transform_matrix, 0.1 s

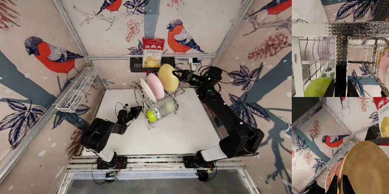R 408 -112 479, 40 90 16, 69 -19 -70, 7. L 372 108 146, 71 -70 -10, 6 -8 100, 19. Camera -48 62 797, 64 0 -77, -1 -100 -1
right matrix: 0.600 0.693 0.400 0.408 -0.387 -0.186 0.903 -0.112 0.700 -0.696 0.157 0.479; gripper: 0.007
left matrix: 0.705 0.059 0.707 0.372 0.709 -0.078 -0.700 0.108 0.014 0.995 -0.097 0.146; gripper: 0.019

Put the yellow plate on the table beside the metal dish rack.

right matrix: 0.499 0.755 0.425 0.389 -0.398 -0.236 0.887 -0.111 0.770 -0.611 0.183 0.540; gripper: 0.000
left matrix: 0.698 0.062 0.713 0.373 0.716 -0.078 -0.694 0.110 0.012 0.995 -0.099 0.145; gripper: 0.005
